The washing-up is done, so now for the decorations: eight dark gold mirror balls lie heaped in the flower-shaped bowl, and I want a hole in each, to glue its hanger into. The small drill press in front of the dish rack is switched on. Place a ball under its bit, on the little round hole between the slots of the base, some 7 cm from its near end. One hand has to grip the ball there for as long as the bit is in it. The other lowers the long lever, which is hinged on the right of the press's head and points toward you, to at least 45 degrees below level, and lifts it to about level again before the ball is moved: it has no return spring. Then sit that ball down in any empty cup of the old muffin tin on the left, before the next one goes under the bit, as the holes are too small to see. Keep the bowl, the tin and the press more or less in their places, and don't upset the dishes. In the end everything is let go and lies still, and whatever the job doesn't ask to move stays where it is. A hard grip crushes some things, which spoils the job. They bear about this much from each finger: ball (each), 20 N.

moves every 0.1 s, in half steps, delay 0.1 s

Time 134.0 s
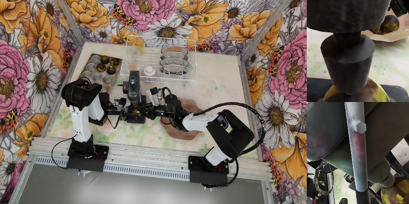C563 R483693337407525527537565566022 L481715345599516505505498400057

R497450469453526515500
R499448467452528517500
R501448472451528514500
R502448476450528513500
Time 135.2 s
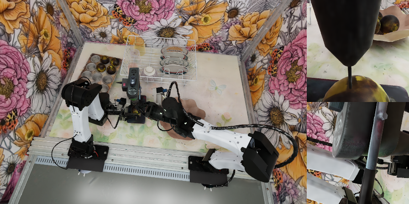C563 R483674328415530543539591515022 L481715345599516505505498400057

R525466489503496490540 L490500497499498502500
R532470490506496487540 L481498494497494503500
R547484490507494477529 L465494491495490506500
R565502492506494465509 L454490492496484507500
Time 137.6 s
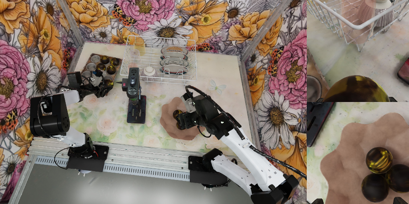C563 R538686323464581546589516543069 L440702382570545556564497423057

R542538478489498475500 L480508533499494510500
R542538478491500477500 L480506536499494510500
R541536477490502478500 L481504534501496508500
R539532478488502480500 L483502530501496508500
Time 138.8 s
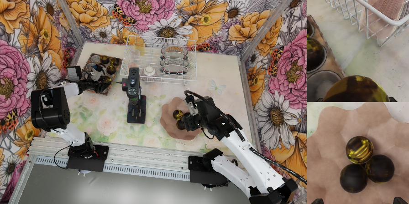C563 R545690322474585547589502546069 L436704389563554556568497427057

R520526480488504490500 L496496515506500502500
R516522482488502492500 L497494513506500502500
R512514486491502495500 L497494510506500502500
R506506492494502498500 L497494510506500502500
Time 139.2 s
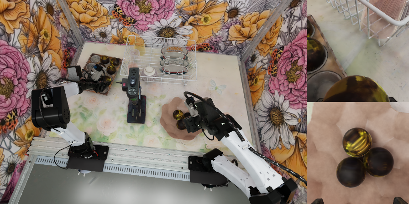C563 R547692320477587544589501545069 L436705389563554556568498427057

R503502497 L496496507
L498496506
hold
R497498503
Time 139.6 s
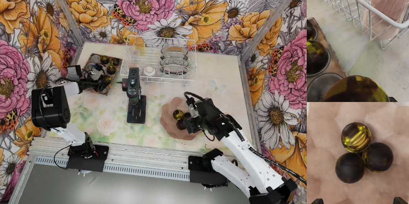C563 R547693319478588542589501545069 L435704390562554557568500426057

R497498503
R497498503
R499498502
R499498502
R497498503
hold
R495506509502514501500 L496502515504498498500
R494516516502528504500 L493504530508494496500
R487536518500542503500 L488518548510492495500
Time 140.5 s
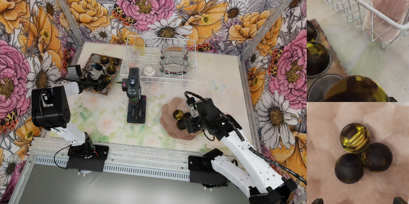C563 R547693320479588543591501542069 L435704391562553558568501427057

R481554516496552502500 L485528558511490493500
R477562515496556502500 L486532551510490495500
R477562517497560503500 L488530542508490496500
R482564519502560501500 L492520528507492495500
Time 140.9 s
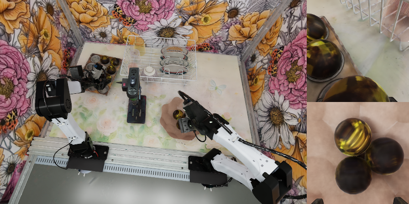C563 R543704320491591539598501520069 L433712399561550562571501429057

R485564521504558501500 L495516522505494497500
R492560522506548500500 L497514516503496497500
R497556521505538497500 L498518512
R503544518505526497500 L499512507
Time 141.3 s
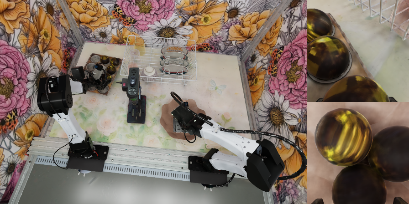C563 R541714321501592538600499499069 L432714401560549563572501431057

R505536512504518495500 L499506504
R506522508504512495500
R506510505504506495500
R506504502504504495495 L500500500500498497511
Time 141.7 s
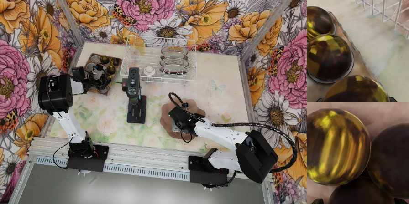C563 R541719323505592538599499490069 L432715402560548564572502431057

R508504499501502496495 L500500500500498497511
R510504498500502494495 L500502500498498499507
R510504498500500494495 L500504497
R508504496500500494495 L501504496
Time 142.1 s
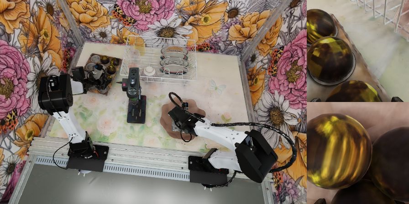C563 R541719323505592539599499489063 L432715402560547565573502431066

R508504496500500494495 L501504496
R505504497498500496495 L501504496
R504502495500500497495 L501504496
R501500496 L501504496
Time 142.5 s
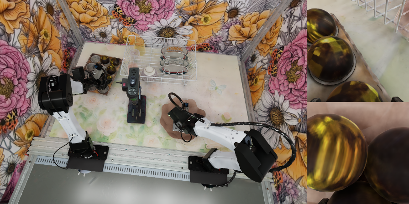C563 R542720324507592539599498488057 L432715403560548565573502432066

R501502496 L501504496
R501500496 L501504496
R501494493 L503494490496504499500
R501488490503498500500 L504486483493506496500
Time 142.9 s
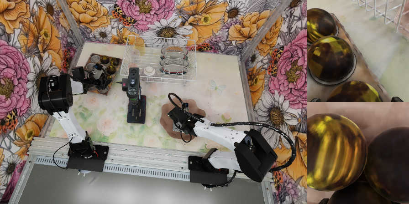C563 R542720323507591540599497488057 L432715402559548565573501432066

R493472489508496499500 L501466474494512495500
R487458491514494502500 L496440471498518493500
R476442501521490503500 L487414466505524491500
R469430508525490505500 L487402460508528488500
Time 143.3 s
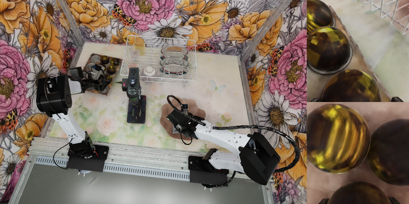C563 R540716320506590544600496493057 L430712399562550561571497430066

R460420519528488508500 L480402462510526488500
R454412526531490510500 L476404464512524489500
R453414528531490510500 L491430471509520489500
R460422526528492511500 L504452477508516491500
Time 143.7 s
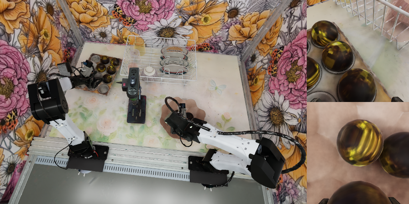C563 R535707321501584554600499501057 L423700396567546559567499425066

R466432524523494509500 L517470480504514493500
R475446520519496508500 L517474486504512493500
R476448519518496507500 L516472490505510494500
R476450516516494509500 L514470493505508494500
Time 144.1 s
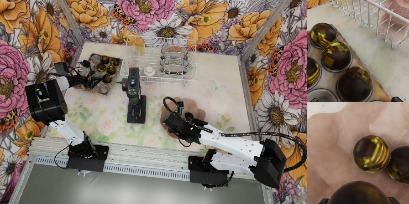C563 R532703322498581559600500503057 L424700394569545556564497424066

R474448518516494509500 L511472496507506495500
R473448519515494510500 L506476500505504497500
R473448519515496510500 L503486500
R473450516515496510500 L502496501
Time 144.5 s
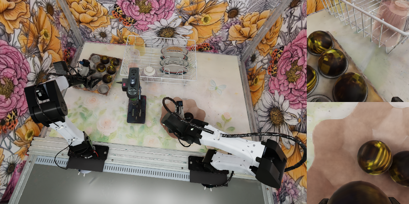C563 R531700323497579562600500505057 L425696394571542556562498422066

R473450516516494509500
R477454515513496509500
R481458516512498510500
R481460516511498509500
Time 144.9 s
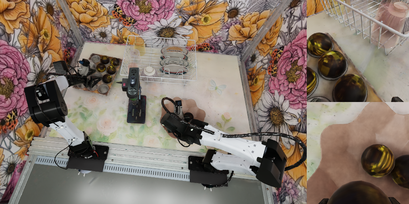C563 R529699323495577563600500507057 L425696394572542556562498422066

R483462514511498509500
R483464514511498509500
R483464514511498509500
R484470513509498508500
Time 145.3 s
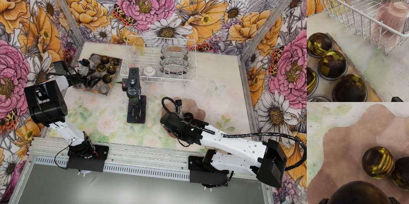C563 R529697324495576565600501507057 L425696394572542556562498422066

R489480509506500505500
R493490505
R496496502
hold
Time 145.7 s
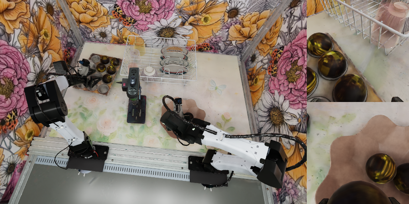C563 R528694325493574567600503508057 L425696394572542556562498422066

hold
hold
hold
R481498510508500509500 L507506485502506501515
R462494517517502514500 L516508472503512500515
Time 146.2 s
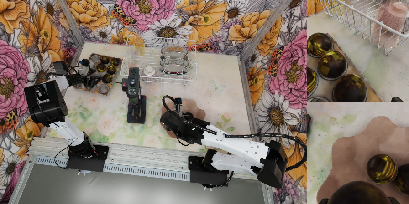C563 R527693325492573567600504508057 L425696394572542556562498422070

R438496521526500519500 L533514449504518498508
R424506522530500520500 L547518427504524495500
R419514521532502522500 L555518413504530493500
R419516521533504523500 L557514412505532491500
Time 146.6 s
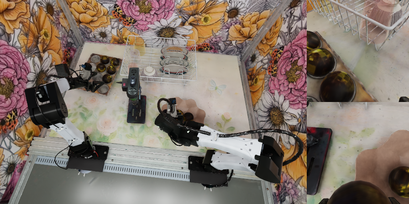C563 R515693328483562576599512512057 L430699386576542550555499417081

R419514521535504524500 L557514412505530491500
R419510521536504525500 L558516410503530490500
R421512519535502524500 L558516410505530488500
R421514519533500523500 L557514412505530488500
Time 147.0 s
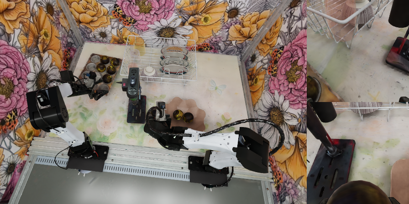C563 R502696329478549584597518515057 L437701375582540541545500411081

R428520520531498519500 L556516409505530488500
R435526521530496517500 L556514409505530488500
R450534525528492511500 L555514408503530487500
R460538529526488506500 L554514409503528487500
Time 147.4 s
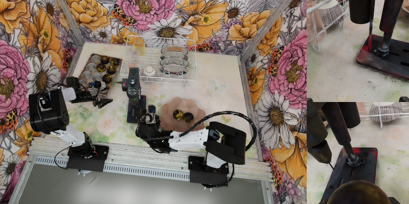C563 R490701332473536589595522520057 L445704363588537530532502405081

R467538535527486499500 L552512408502528486500
R473534538525484495500 L548510412500526487500
R484522531520486496500 L536504433500520487500
R481516528518484491500 L529504444498516487500
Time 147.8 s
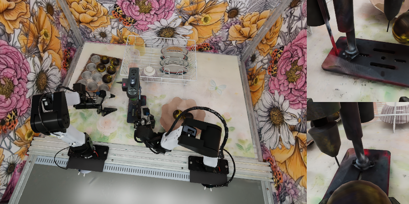C563 R485709337470526592595516527057 L452707351592535518518504402081

R476512525516482490500 L523502451495512488500
R479516522515484489500 L520502454492510488500
R478514523512486489500 L514500465492506491500
R476506519512486492500 L509496474492504491500
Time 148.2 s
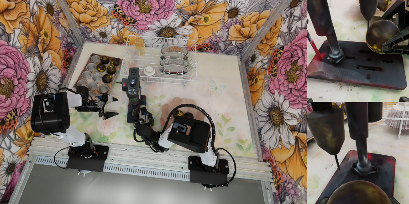C563 R482713341467521592594507533057 L455708346593534513512506401081

R479506519511488493500 L508496478492502491500
R483510517508488494500 L507496480491502489500
R488510511504490495500 L507496480491502489500
R488510511504490495500 L506496481491502489500
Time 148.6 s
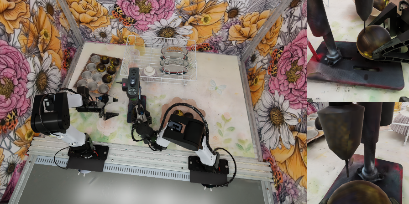C563 R480713343465518592594502535057 L456708346593533513511506401081

R488512511504490495500 L506498484491500492500
R487516512505490494500 L503500487492500494500
R491516511502492494500 L501502493494500498500
R494510508501492498500
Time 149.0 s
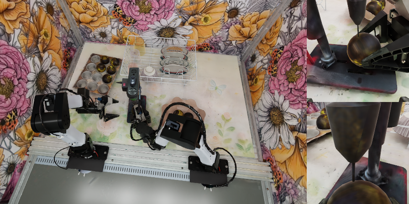C563 R479714345464517592593499537057 L456708344595530511511503401081

R496506505500492500500
R499506504500494500500 L499500504
R499508504500494500500 L499498504
R499508504 L499498504
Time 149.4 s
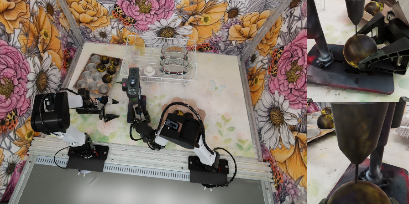C563 R478714345463517591593498538057 L456708343595530511511501401081

R499508502 L499498504
R500506500 L499498504
R500504497 L499500504
R503504497
